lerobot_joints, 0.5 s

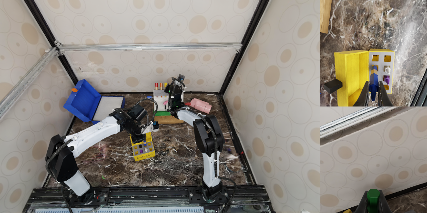R joints 22 117 83 34 28 20, 587 -156 280, 99 -11 -1, -11 -93 -35, 15. L joints -43 98 83 -59 10 31, 254 29 163, 8 -32 -94, -97 -25 0, 13. Camera -127 -55 897, 64 -1 -77, -1 -100 0
{"right_j1.pos": 22.3, "right_j2.pos": 117.3, "right_j3.pos": 83.5, "right_j4.pos": 33.5, "right_j5.pos": 28.5, "right_j6.pos": 20.2, "right_grip.pos": 16, "left_j1.pos": -42.9, "left_j2.pos": 97.6, "left_j3.pos": 82.6, "left_j4.pos": -58.7, "left_j5.pos": 10.1, "left_j6.pos": 30.9, "left_grip.pos": 14}

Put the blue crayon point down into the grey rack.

{"right_j1.pos": 21.6, "right_j2.pos": 116.4, "right_j3.pos": 88.2, "right_j4.pos": 18.4, "right_j5.pos": 23.4, "right_j6.pos": 16.6, "right_grip.pos": 0, "left_j1.pos": -42.8, "left_j2.pos": 96.6, "left_j3.pos": 92.2, "left_j4.pos": -68.7, "left_j5.pos": 10.4, "left_j6.pos": 31.1, "left_grip.pos": 5}
